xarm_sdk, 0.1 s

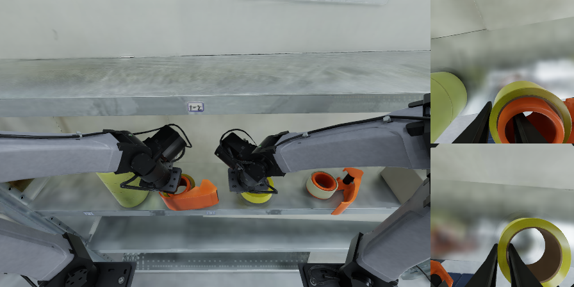R 247 -83 56, 43 2 -90, 6 -100 0, 18. L 234 144 66, 33 -6 -94, -17 -99 0, 33. Camera -90 -5 557, 72 2 -69, 1 -100 -1
right.set_servo_cartesian([247.2, -83.1, 55.6, 179.9, -25.7, 3.3])
right.set_gripper_position(169)
left.set_servo_cartesian([233.8, 144.2, 66.4, 179.9, -19.9, -9.7])
left.set_gripper_position(308)

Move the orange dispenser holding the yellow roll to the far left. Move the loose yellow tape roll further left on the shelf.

right.set_servo_cartesian([214.7, -76.1, 62.2, 179.8, -25.4, 6.8])
right.set_gripper_position(0)
left.set_servo_cartesian([204.7, 171.2, 86.1, 182.0, -21.2, -8.8])
left.set_gripper_position(3)
